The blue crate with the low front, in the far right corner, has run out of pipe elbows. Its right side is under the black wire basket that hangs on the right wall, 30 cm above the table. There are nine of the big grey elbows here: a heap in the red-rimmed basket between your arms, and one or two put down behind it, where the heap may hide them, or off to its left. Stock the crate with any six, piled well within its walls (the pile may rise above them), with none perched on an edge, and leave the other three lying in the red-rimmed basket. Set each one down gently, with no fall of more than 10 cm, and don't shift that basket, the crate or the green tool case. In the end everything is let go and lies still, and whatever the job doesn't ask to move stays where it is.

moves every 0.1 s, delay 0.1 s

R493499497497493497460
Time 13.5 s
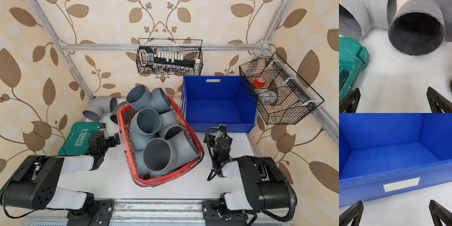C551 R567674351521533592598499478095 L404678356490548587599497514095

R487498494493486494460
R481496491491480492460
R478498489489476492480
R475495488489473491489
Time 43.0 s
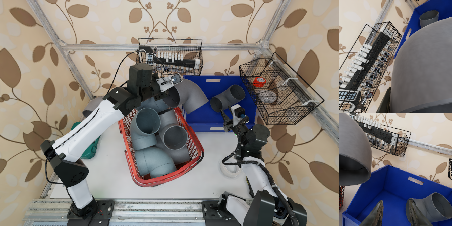C551 R564623354464494593590470532037 L498591372559531575538571441009

R486485496503492497500 L507460495511502492492
R488484497503493497500 L507461496510502492492
R489485497503493498500 L506461496510502492492
R489485497503493498500 L506461496510502491492
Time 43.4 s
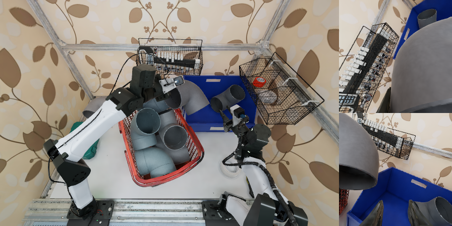C551 R562621352460493591588468536037 L500592372559532574535572440009

R488486497502493498500 L505461496510502491492
R489487498502494498500 L504459496510502491492
R490488498502495498500 L503458496510501490492
R492491499501495498500 L501457496510501490492
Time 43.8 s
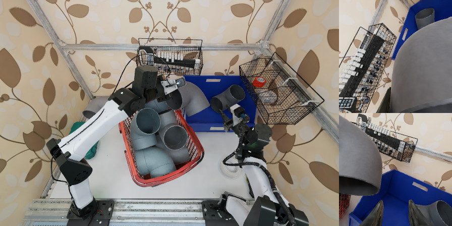C551 R561619352457492590586467538037 L502594372559533573533573440009

R493493500501496499500 L500455496510501489492
R493493500501496499500 L500455496511501489492
R494492500501496499500 L500455496511501489492
R495494500501497499500 L500456496510501489492
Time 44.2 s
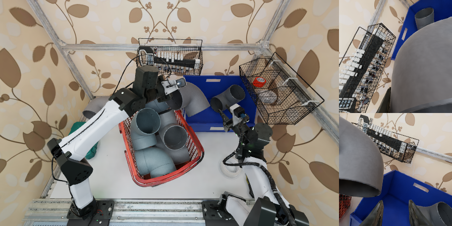C551 R560618352456492589586466539037 L502594372560533573533573440009

R496497500 L500457496510501490492
R497501501 L499461496509501491492
L499470496507501492492
L498479496505500495492
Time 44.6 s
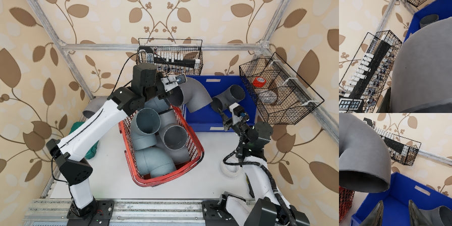C551 R559617352454491588584465541037 L502587372561526575537574444009

L499488497502500497492
L500497499
L501504501
L501507501
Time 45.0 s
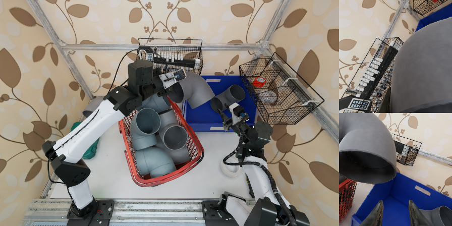C551 R559617352453492588584465541037 L502582370563520575540575447009

L500507501
L500506502
L501506501
L501506501
L500506501
L500506501
L500506501
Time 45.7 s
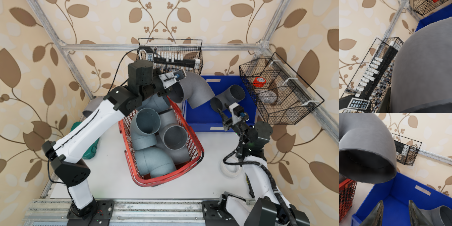C551 R559617352453492588584465541037 L502582370563520575540575447009

L500505501
L501504501
L501503502
L501503502
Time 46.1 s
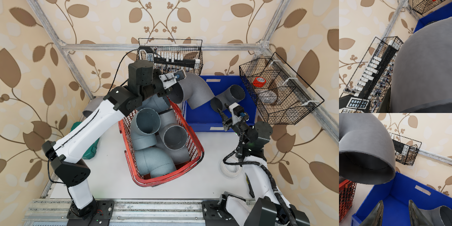C551 R559617352453492588584465541037 L502582370562521575540574446009

L501502502
L501503502
L501503502
R493496510499502500500 L501502502
R485493520498504501500 L501503502
R481490529498505501500 L501502502
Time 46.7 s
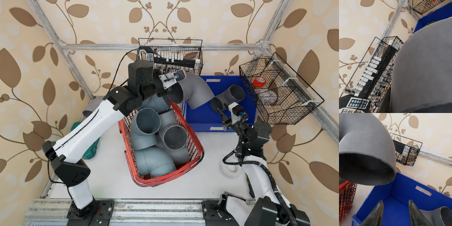C551 R557616353452492588584465542037 L502582370562521575539574446009

R485491532497506501500 L501502502
R491493530497506501500
R493493526498505501500
R494495521499504501500 L499498500
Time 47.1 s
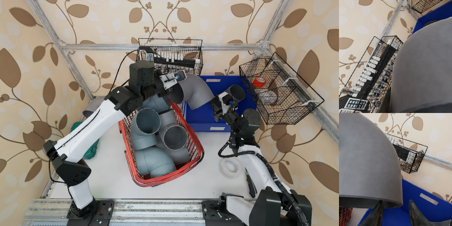C551 R549612362452493588584466543037 L502583371562522575539574446009

R495496518499503500500 L499498500
R499499511500503500500 L500498499
R503500506500503500500 L500498499
R504501502500503500464 L499498499
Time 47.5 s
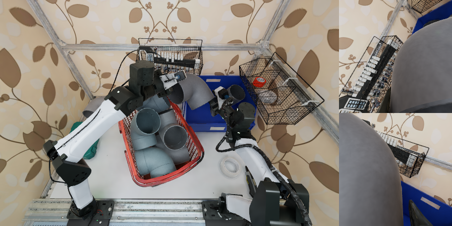C551 R546610367453493588584467542037 L502583371562522575539574446009

R504501502500502500464 L499498500
R503500501500502500484
R500500500498500503488
R500500499498499504488 L498499500502500502492
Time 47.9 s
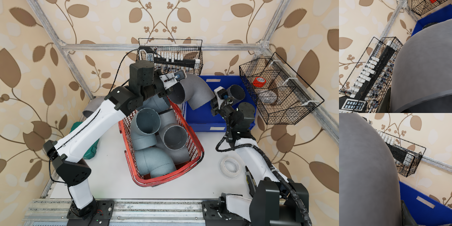C551 R547610368456493589584463539013 L502583370563522574541572444009

R500500499498499504488 L498499500502500502492
R500500499498499504490 L498499500502500502537
R499500499498499504490 L499499500502500502537
R499498499500499502491 L498502499501500502527
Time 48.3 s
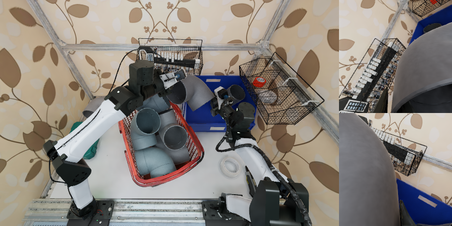C551 R547612368455495589585467541010 L503581371564518575541574447031

R502491499505501499491 L498513499496500504500
R502487498507502498491 L498518499494500504500
R502487499507502497491 L499520499494500504500
R502488498507501497491 L500519499494500504500
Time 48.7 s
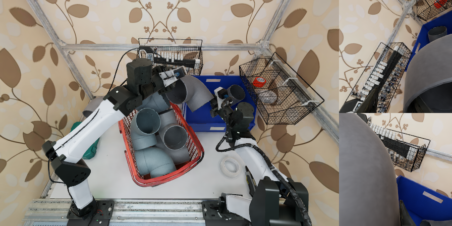C551 R547614368454497589585471543010 L502578370564515575542576450045

R512493504505504497491 L494517493494500504500
R519498509504506497491 L490512488495500503500
R523502513501507498491 L487507485496500501500
R520504512500506498491 L490499489
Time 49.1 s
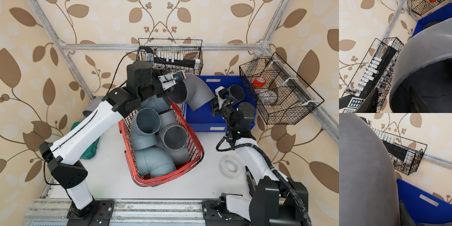C551 R548612368456494589586468540010 L501582368563521575538575447045

R518504508499506498491 L492497491
R515500504500506498491 L494501493
R516500503500507498491 L495505493
R515501503499507499491 L495504494
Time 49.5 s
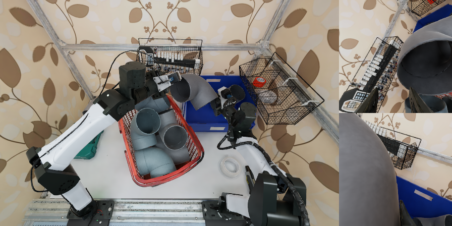C551 R553614370460496592587467536010 L497580365563520575539575447045

R515502502499507499491 L495501494
R514503501498507499491 L495501494
R514505501498507499491 L496500494
R514506500498507499491 L496501494
